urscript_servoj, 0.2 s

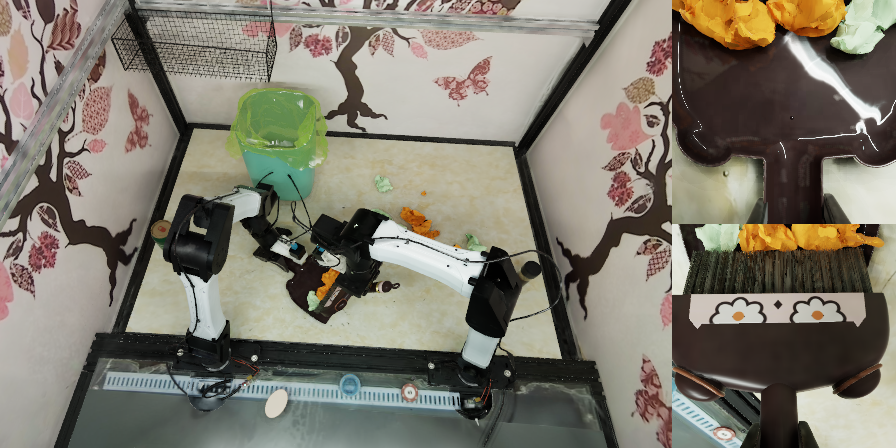R joints 62 104 91 -82 -1 2, 148 -26 142, -6 -6 -100, 87 -50 -2, 21. L joints -12 111 64 -55 33 113, 255 161 19, -29 -48 -83, -86 51 0, 29. Camera -177 28 983, 51 1 -86, 5 -100 2
servoj([1.0782, 1.8076, 1.5855, -1.4246, -0.0140, 0.0266]) # right
rq_move(196) # right
servoj([-0.2060, 1.9321, 1.1169, -0.9641, 0.5695, 1.9650]) # left
rq_move(174) # left

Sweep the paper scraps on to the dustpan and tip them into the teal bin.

servoj([1.0730, 1.8739, 1.6294, -1.3965, -0.0065, 0.0268]) # right
rq_move(255) # right
servoj([-0.2052, 1.9357, 1.1165, -0.9617, 0.5762, 1.9659]) # left
rq_move(255) # left
